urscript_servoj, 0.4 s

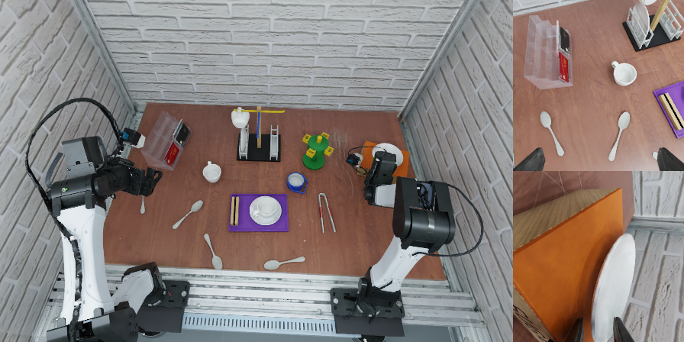R joints -7 103 41 31 19 -77, 437 -415 77, 75 -43 -49, 42 -26 87, 24. L joints 18 55 69 -63 24 27, 251 312 290, 68 -21 -70, -30 -95 -1, 84. Camera -150 -5 932, 54 3 -84, 4 -100 -1
servoj([-0.1203, 1.7954, 0.7145, 0.5425, 0.3398, -1.3471]) # right
rq_move(189) # right
servoj([0.3166, 0.9581, 1.2011, -1.1081, 0.4179, 0.4659]) # left
rq_move(27) # left

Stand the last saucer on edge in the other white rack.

servoj([-0.1203, 1.7957, 0.7145, 0.5491, 0.3373, -1.3517]) # right
rq_move(255) # right
